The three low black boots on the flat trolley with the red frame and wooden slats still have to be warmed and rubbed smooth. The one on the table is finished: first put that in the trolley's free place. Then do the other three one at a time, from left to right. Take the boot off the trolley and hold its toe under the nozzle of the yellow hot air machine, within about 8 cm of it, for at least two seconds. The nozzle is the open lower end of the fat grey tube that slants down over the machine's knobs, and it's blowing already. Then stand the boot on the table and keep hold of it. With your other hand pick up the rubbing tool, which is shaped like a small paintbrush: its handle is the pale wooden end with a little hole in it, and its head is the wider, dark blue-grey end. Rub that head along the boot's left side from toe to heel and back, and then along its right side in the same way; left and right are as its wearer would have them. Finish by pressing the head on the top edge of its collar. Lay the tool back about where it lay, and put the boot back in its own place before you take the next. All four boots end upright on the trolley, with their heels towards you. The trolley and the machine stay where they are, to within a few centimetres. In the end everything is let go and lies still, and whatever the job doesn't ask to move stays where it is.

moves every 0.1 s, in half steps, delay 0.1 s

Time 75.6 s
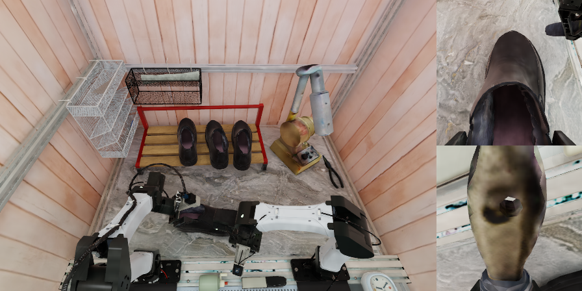C551 R524704296508599491405510531033 L481692323583555501501501400068

R429452549541476500490 L494514492498502508490
R422440551547472501490 L494514492498502508490
R417432552549468502490 L494514492498502508490
R411430555550466504490 L494514492498502508490
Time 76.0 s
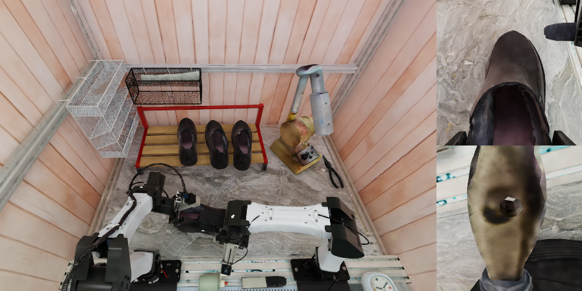C551 R510695301502600509403500522033 L481692323583555501501501400068

R408430558552464506490 L494514492498502508490
R405440561550466508490 L494514492498502508490
R402446567549468512490 L494514492498502508490
R407464568541474510490 L494514492498502508490
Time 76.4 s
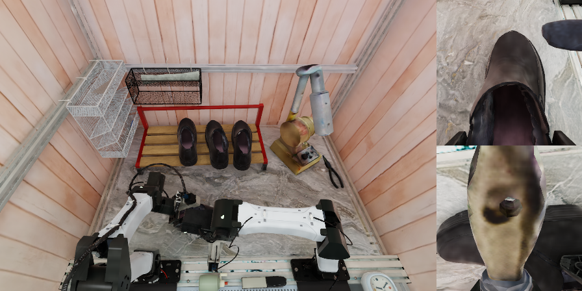C551 R495683307492596528401490506033 L481692323583555501501501400068

R416478568535478506490 L494514492498502508490
R430504559528486503490 L494514492498502508490
R442522552522490501490 L494514492498502508490
R460530538514494503490 L494514492498502508490
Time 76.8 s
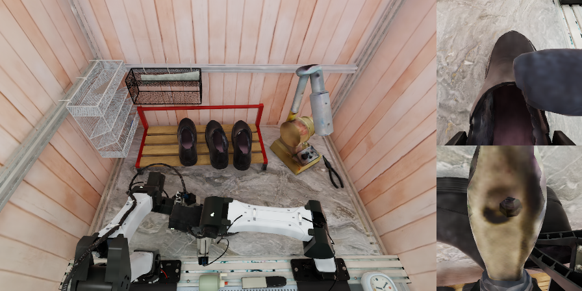C551 R485681312486592538401487494033 L481692323583555501501501400068

R465526525508498508490 L494514492498502508490
R483538512504498501490 L494514492498502508490
R500554502498498491490 L494514492498502508490
R506548499497498489490 L494514492498502508490
